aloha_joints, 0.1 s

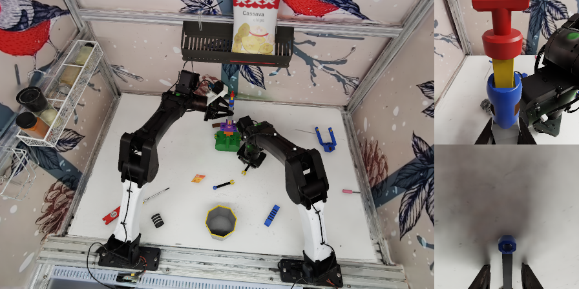R joints 29 132 104 -60 1 59, 391 -95 15, 1 1 -100, -51 -86 -1, 29. L joints -15 135 124 -31 70 41, 492 1 232, -1 -97 -26, -100 1 0, 18. Camera -92 14 935, 53 3 -85, 8 -100 1
[-0.268, 2.349, 2.157, -0.544, 1.214, 0.710, 0.20, 0.508, 2.301, 1.810, -1.047, 0.010, 1.031, 0.33]

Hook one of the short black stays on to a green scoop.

[-0.268, 2.349, 2.157, -0.545, 1.214, 0.710, 0.00, 0.508, 2.301, 1.810, -1.047, 0.010, 1.028, 0.29]
